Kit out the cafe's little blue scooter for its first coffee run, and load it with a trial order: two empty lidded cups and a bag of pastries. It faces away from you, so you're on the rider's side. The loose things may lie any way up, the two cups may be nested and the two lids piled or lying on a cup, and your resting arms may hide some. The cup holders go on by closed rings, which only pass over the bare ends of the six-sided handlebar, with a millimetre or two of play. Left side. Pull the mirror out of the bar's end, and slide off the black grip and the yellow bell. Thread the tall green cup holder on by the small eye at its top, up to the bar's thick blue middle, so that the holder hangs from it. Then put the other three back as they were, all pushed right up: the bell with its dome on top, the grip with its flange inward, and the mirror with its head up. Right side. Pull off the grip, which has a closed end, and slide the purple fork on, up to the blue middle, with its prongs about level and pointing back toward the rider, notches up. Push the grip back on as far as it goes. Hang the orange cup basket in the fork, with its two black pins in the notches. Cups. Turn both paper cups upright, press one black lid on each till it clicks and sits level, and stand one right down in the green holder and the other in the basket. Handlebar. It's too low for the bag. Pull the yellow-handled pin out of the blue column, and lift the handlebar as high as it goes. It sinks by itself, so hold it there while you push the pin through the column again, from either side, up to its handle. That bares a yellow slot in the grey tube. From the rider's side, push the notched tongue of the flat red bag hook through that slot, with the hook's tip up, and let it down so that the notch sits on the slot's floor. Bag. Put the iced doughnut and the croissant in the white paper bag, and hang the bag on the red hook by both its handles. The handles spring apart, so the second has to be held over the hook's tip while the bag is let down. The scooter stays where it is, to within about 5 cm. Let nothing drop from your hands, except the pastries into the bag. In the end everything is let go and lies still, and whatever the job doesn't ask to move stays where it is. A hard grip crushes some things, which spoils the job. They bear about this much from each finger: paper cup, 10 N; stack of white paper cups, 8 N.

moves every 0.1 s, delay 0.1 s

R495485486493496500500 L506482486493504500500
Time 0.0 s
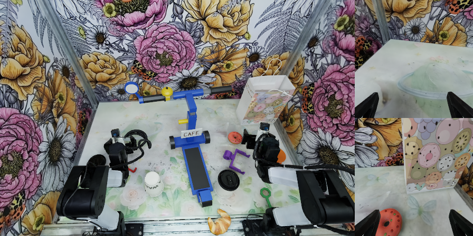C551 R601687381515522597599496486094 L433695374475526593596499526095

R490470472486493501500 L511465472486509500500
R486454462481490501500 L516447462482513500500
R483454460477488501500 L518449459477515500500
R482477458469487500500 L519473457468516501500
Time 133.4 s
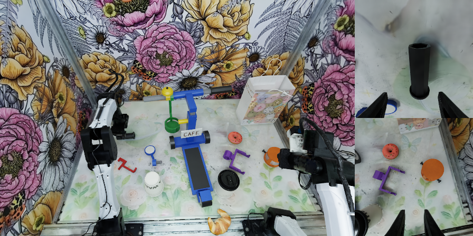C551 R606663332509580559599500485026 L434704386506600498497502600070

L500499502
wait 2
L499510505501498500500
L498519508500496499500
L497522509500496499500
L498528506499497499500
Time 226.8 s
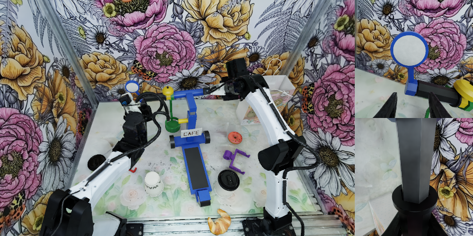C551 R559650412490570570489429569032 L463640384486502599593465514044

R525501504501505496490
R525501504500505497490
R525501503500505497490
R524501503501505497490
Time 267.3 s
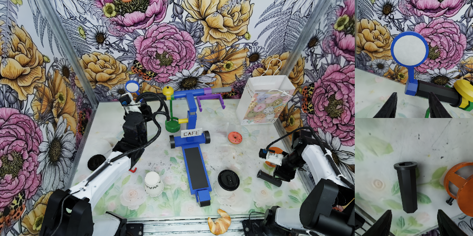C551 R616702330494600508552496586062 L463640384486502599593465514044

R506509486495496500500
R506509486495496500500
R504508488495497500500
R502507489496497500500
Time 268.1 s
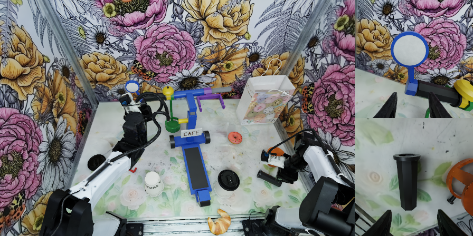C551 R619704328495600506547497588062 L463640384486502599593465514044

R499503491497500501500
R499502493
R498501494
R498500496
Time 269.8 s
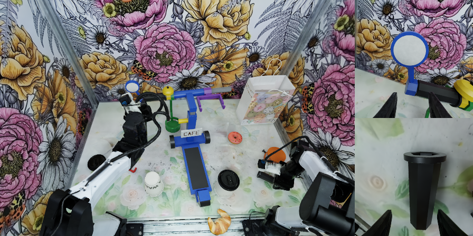C551 R618715324494600502547501588062 L463640384486502599593465514044

R502509507
R501509507
R501510506
R500511506
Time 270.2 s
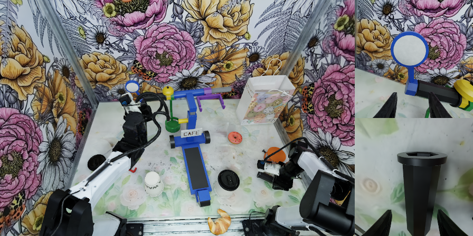C551 R618717325495600502547501588062 L463640384486502599593465514044

R500508505
R500505506
R501503506
R500503505
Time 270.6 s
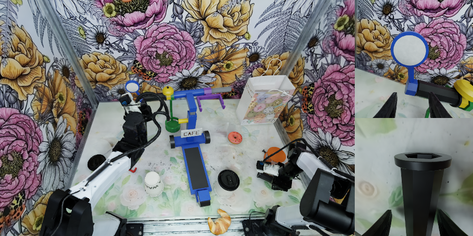C551 R618718325495600502547500588062 L463640384486502599593465514044

R500503504
R500503504
R500502503
R500501502
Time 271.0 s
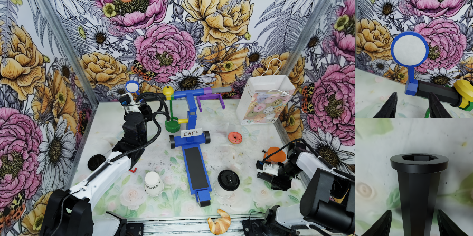C551 R618719326495600503548500588062 L463640384486502599593465514044

hold
hold
hold
hold
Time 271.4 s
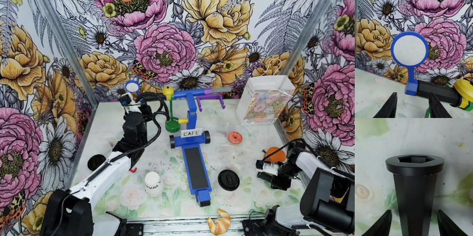C551 R618719326495600503548499588062 L463640384486502599593465514044

R500500500500500500460
R500500500500500500460
R500500500500500500475
R500500500500499500488
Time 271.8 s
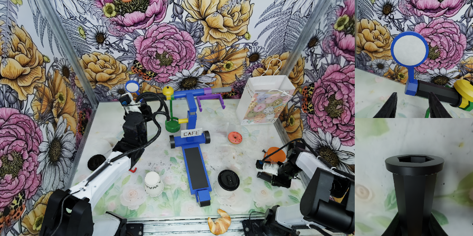C551 R618719326496600503548499588032 L463640384486502599593465514044

R500500500500499500488
R500500500500500500488
R499493500
R500485500
R500474500
R500463501
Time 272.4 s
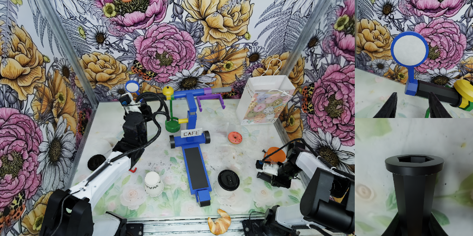C551 R618718325495600502548501588032 L463640384486502599593465514044

R501467503
R500478500
R498489497
R499492498
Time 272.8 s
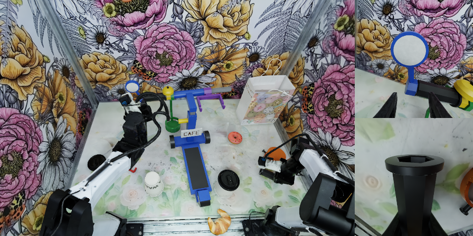C551 R618711326495600503548500588032 L463640384486502599593465514044

R500492500
R501492502
R502493503
R502494503
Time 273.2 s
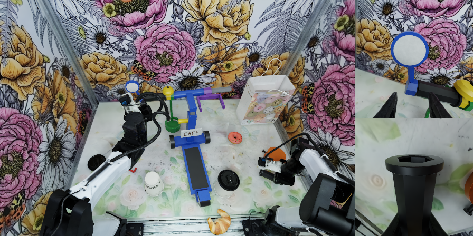C551 R618710326495600502548500588032 L463640384486502599593465514044

R501497502
hold
hold
hold
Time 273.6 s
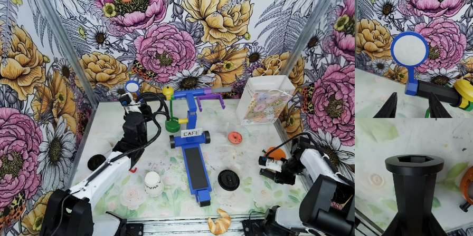C551 R618710326495600503548500588032 L463640384486502599593465514044

R496486518505496497490
R492473536509491494490
R489462551513488491490
R489460555514488491490
R489463552512489491490
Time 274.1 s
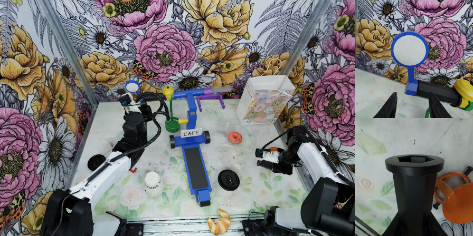C551 R614698340502599517536484592032 L463640384486502599593465514044

R489465551511490491490
R490467552510490490490
R491466553511490489490
R491465555512489489490
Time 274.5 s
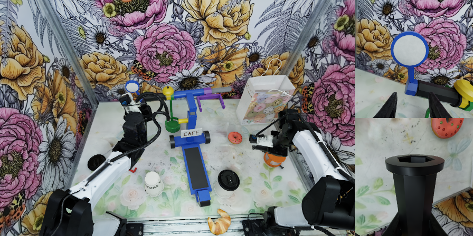C551 R609685357507595530522469593032 L463640384486502599593465514044

R491465555512488489490
R491464557513487489490
R491464559514487488490
R491463560514486487490
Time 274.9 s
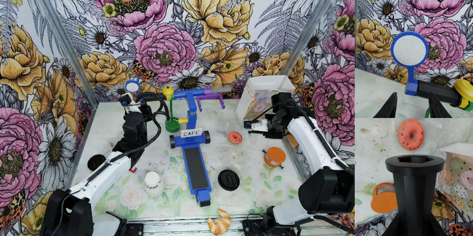C551 R604672373510590543508456589032 L463640384486502599593465514044

R491462562515486487490
R491460564516485487490
R490459565516485487490
R489458566516485487490
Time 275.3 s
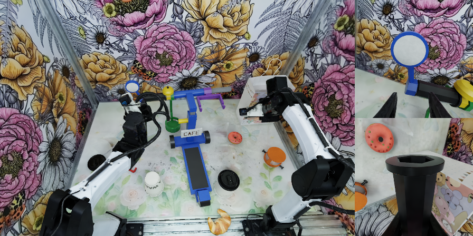C551 R600659390512582557491444582032 L463640384486502599593465514044

R488458566517485487490
R488460564516485486490
R488460563516485486490
R487472548512489489490
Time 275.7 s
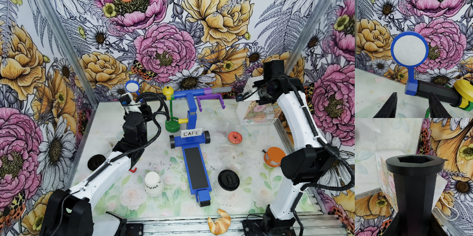C551 R596645409510570571473433569032 L463640384486502599593465514044

R487487529507493492490
R488501513502496494490
R489503510501497496490
R491501512503498496490
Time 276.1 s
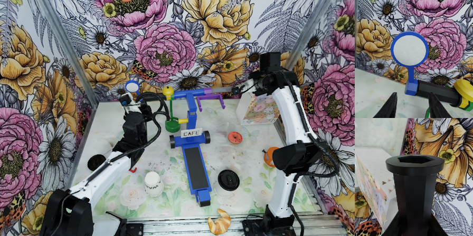C551 R591641413509566575466432565032 L463640384486502599593465514044

R492500514503499497490
R492500514504499497490
R493500514504499497490
R496501513503500497490
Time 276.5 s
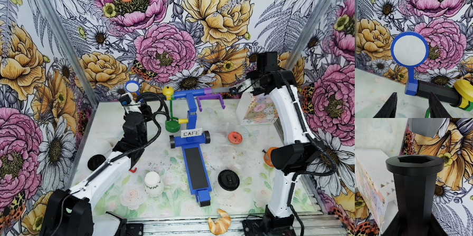C551 R589640414509565575464432564032 L463640384486502599593465514044

R498501513503500498490
R499501513503500498490
R500502512503500498490
R500503512503500498490
